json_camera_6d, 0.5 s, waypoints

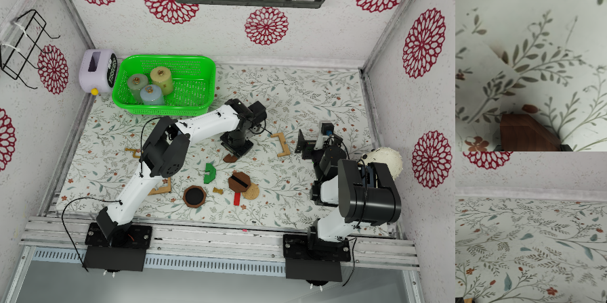R 290 -63 938, 0 -78 62, 100 -1 -1, 93. L 29 7 1017, -1 49 87, 72 61 -33, 37. Camera 912, 0 -48 -88
{"right": {"position": [0.290, -0.063, 0.938], "rotation": [-0.010, -0.624, -0.782, 1.000, -0.008, -0.006], "gripper": 0.093}, "left": {"position": [0.029, 0.007, 1.017], "rotation": [0.694, -0.625, 0.357, 0.719, 0.611, -0.330], "gripper": 0.037}}

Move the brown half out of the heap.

{"right": {"position": [0.290, -0.063, 0.938], "rotation": [-0.010, -0.623, -0.782, 1.000, -0.008, -0.006], "gripper": 0.093}, "left": {"position": [0.028, 0.007, 1.013], "rotation": [0.694, -0.628, 0.351, 0.720, 0.609, -0.334], "gripper": 0.056}}
